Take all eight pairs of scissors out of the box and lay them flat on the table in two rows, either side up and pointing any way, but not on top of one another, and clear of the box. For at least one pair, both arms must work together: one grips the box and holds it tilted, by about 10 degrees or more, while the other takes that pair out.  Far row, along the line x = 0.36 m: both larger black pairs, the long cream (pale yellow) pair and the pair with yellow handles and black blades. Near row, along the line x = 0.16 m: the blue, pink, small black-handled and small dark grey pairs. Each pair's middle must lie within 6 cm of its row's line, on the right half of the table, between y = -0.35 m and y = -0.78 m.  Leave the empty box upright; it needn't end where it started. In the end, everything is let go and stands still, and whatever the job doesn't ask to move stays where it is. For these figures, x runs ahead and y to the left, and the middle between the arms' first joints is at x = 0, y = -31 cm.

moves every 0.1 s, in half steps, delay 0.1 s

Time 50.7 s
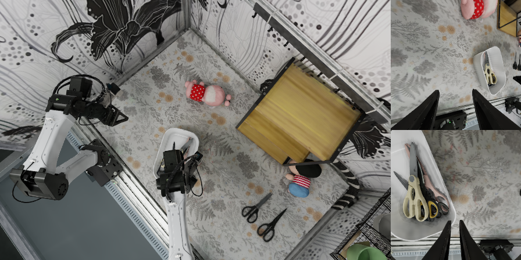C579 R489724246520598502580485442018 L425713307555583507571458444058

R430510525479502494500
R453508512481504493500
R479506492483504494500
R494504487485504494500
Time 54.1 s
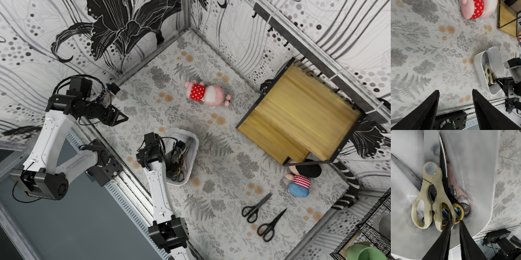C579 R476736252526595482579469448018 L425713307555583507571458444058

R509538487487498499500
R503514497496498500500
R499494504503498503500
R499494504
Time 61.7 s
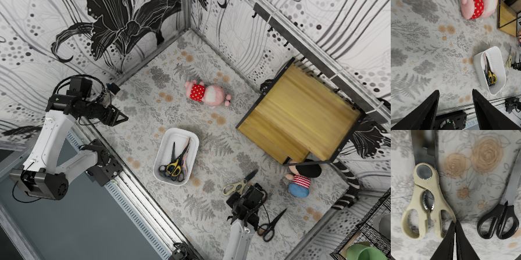C579 R548750218511599507571497429006 L425713307555583507571458444058

R490502503504496501510
R490502503504496501500
R490502503504496501500
R490502503504496501500
R490502503504496501500
R490502503504496501500
R491502501504496501500
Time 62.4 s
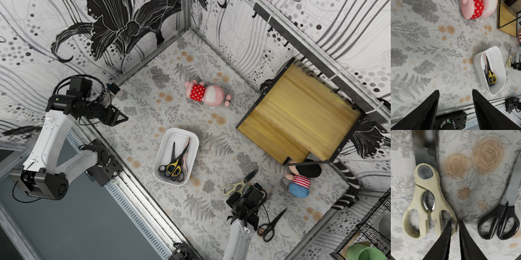C579 R548750218511599507571497429016 L425713307555583507571458444058

R494502500
hold
hold
hold
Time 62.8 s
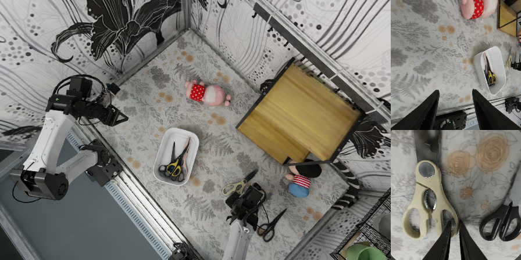C579 R547750218511599508572498430016 L425713307555583507571458444058

hold
hold
hold
hold
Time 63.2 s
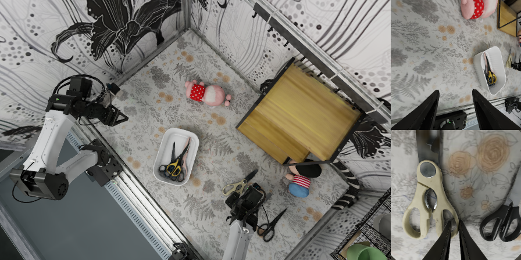C579 R547750218511599509572498431016 L425713307555583507571458444058

hold
hold
hold
R503468499503500499500
R507440498504500495500
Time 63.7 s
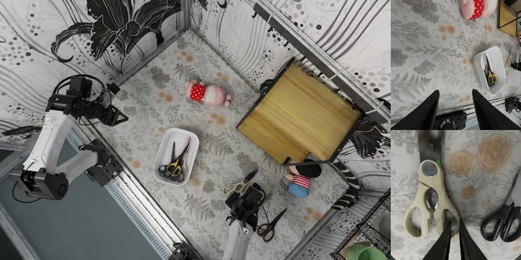C579 R546750218510599509572499431016 L425713307555583507571458444058

R506420496
R507414498
R506408500
R502402494
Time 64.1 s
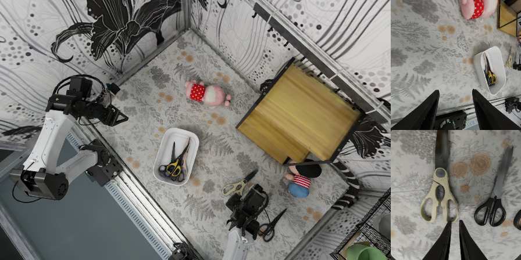C579 R547740219513598513573500431016 L426713307555583507571458444058

R480404501493500502500
R457406507491500501500
R416450523480498507500
R385490533469498509500
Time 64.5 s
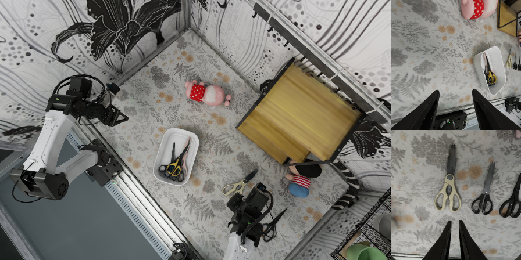C579 R543725222512598514574500433016 L425713307555583507571458444058

R369504539467500509500
R370506542466504506500
R374498544471506502500
R374492548477508500500
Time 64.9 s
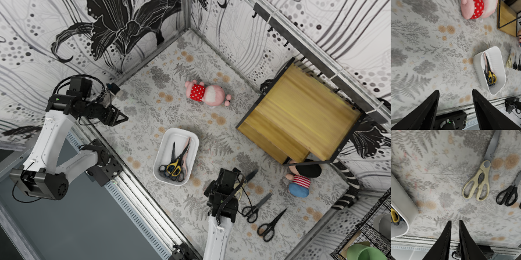C579 R520724232506600504580497440016 L426713307555583507571458444058

R375502546477508500500
R376512544475508499500
R378522545473508498500
R378528543475506497500
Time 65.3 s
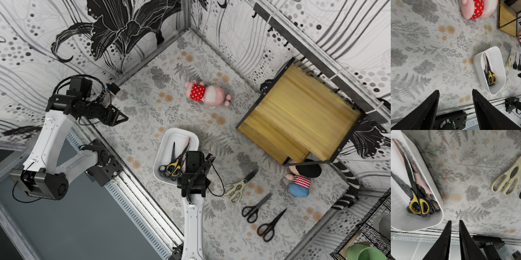C579 R498723242505600497583494444016 L426713307555583507571458444058

R392528535475506497505
R406528526477506498505
R437522514480508497500
R458520503481508495500
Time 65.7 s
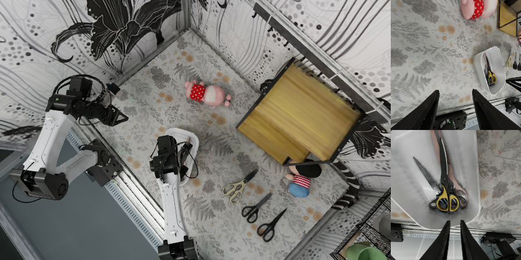C579 R478726252504600491584492447021 L426713307555583507571458444058

R484514492483508494500
R499512487485506494500
R511504489491506495500
R513496494496504494500
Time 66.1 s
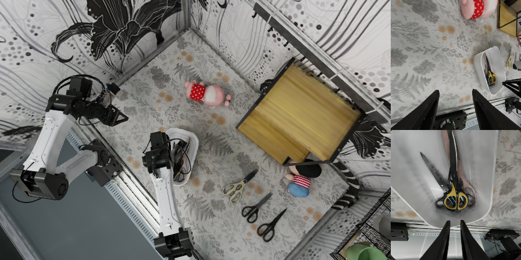C579 R473726253503599488584491446021 L426713307555583507571458444058

R512498496498504495500
R510498495498504495500
R510498495498504495500
R508498497498504495500
R508498495498504495500
R508498495498502495500
R510498495498502495500
R510498495498502495500
R510498495498504495500
R508498495498502495500
R508498495498502495500
R508498495498502495500
R510498495498504495500
R508512495498502499500
R505526491498500506500
R510548491497500507500
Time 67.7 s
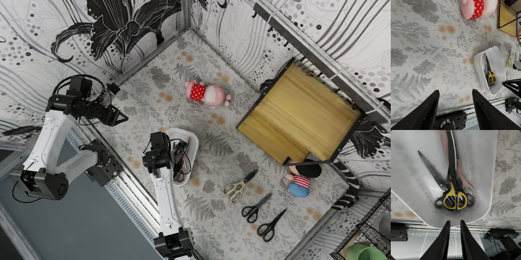C579 R474728252504599487583489446021 L426713307555583507571458444058

R511556498499502508500
R512546507503502508500
R508536512506502507500
R504528512507500505500
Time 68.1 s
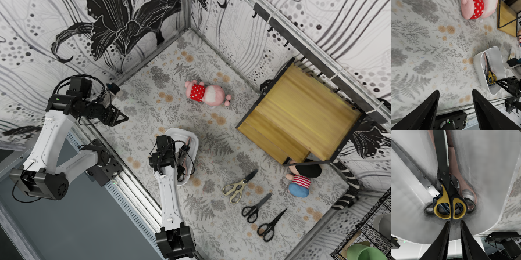C579 R475737249501598482583489445021 L426713307555583507571458444058

R503524510506500502500
R502524507
R500524504
R501516503
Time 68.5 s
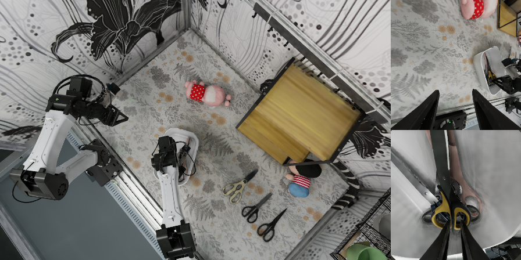C579 R475742249500599484583491445021 L426713307555583507571458444058

R501508503
R502496501
R502490501
R502490501
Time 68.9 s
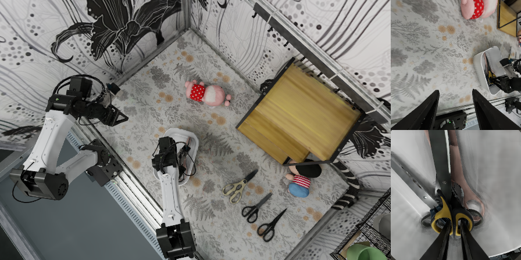C579 R475743250499599484583492445021 L426713307555583507571458444058

R502490501
R502490501
R502490501
R502490501
R502490501
R502490501
R502492501
R502494501
R502496501
R502496501
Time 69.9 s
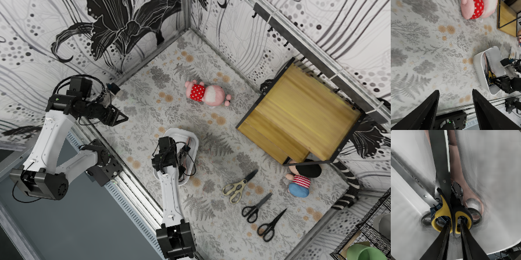C579 R475743249499599484583492445021 L426713307555583507571458444058

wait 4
R503508503499500497480
R502516505497502497480
R499480502502502501491
R496446499505500504491
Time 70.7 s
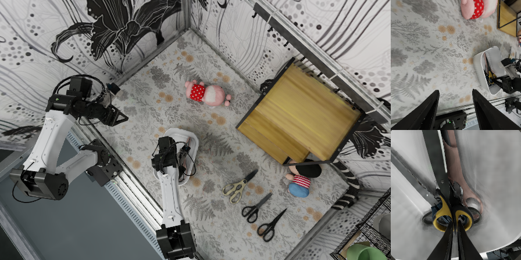C579 R475742250499599485583492445010 L426713307555583507571458444058

R502434490505500504491
R506426490505498504491
R513434477
R521448463497500501491
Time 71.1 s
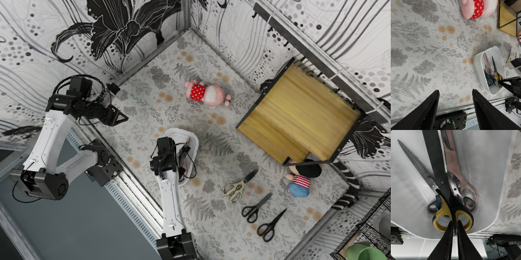C579 R476733249498599488583495445010 L426713307555583507571458444058

R527446457496500499491
R531440454498500499491
R525448463
R521460467
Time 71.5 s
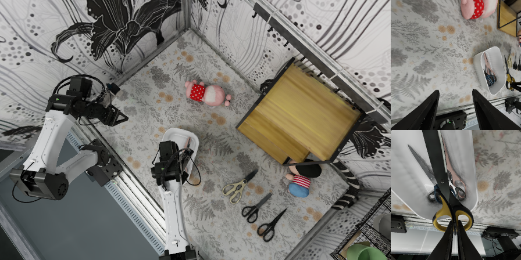C579 R479721245497600491583497444010 L426713307555583507571458444058

R512482481496498499492
R507494494498498499492
R500512506
R497522514498498499492
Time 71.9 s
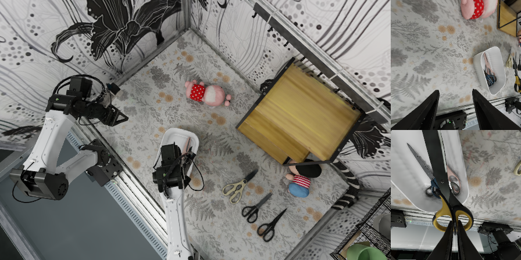C579 R481717242497599490583496444010 L426713307555583507571458444058

R497522514
R497522514
R497522514
R498522512
R496522511
R496520509
R498520510
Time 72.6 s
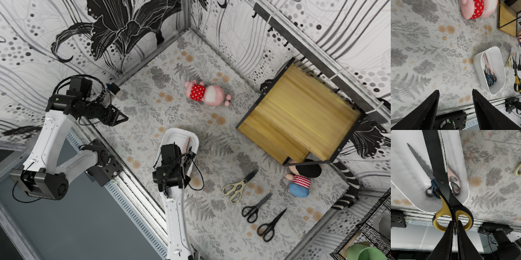C579 R481717242497599490583497444010 L426713307555583507571458444058

R498520510
R498520510
R496520509
R496520509
R496520509
R498520510
R498520510
R499516508
R499512508
R498512506
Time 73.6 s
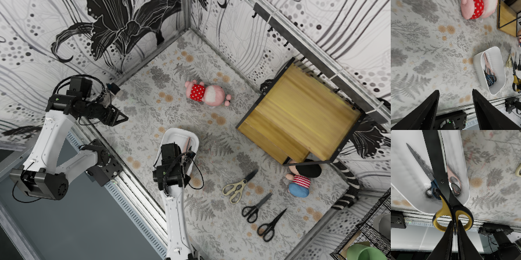C579 R481718242497599490583496445010 L426713307555583507571458444058

R498512506
R498512506
R500512506
R500512506
R500512506
R498512506
R498512506
R498510506
R500508504
R500506504
R499506504
R499506504
R499506504
R500506504
R500506504
R499506504
R499506504
R499506504
R518520505498506499492
R536534507497512497492
R568510507505520498492
